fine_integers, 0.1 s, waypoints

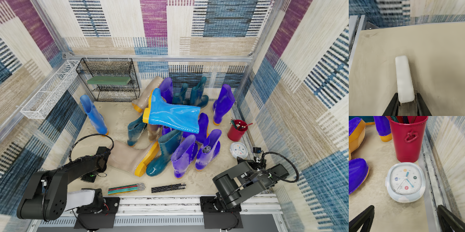R 208 -483 82, 84 -2 -54, -2 -100 0, 92. L 146 424 27, 3 74 -67, 100 -4 0, 23. Camera -133 -68 868, 64 -1 -77, -1 -100 1
20804,-48263,8176,27489,-361,15058,9205,14580,42443,2679,-17703,-17000,-7841,2302

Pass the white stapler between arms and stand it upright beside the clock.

20795,-48241,7961,27563,-267,15103,9260,14580,42443,3079,-17591,-16905,-7831,1593
